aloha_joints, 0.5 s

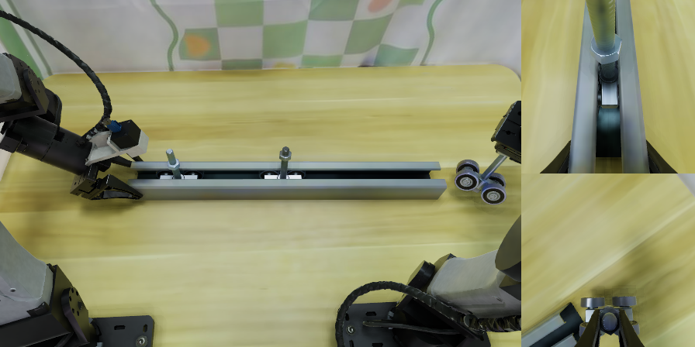R joints -43 74 48 -39 -7 -3, 231 -415 101, 39 -19 -90, -60 -80 -9, 18. L joints 15 105 53 -54 43 113, 252 177 26, -3 -71 -71, -100 4 0, 55. Camera -87 -3 554, 54 -4 -84, -5 -100 2
[0.256, 1.834, 0.921, -0.942, 0.747, 1.977, 0.59, -0.745, 1.295, 0.845, -0.689, -0.123, -0.060, 0.20]

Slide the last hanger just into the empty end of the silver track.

[0.256, 1.834, 0.921, -0.942, 0.747, 1.977, 0.14, -0.840, 1.161, 0.666, -0.438, -0.295, -0.327, 0.16]
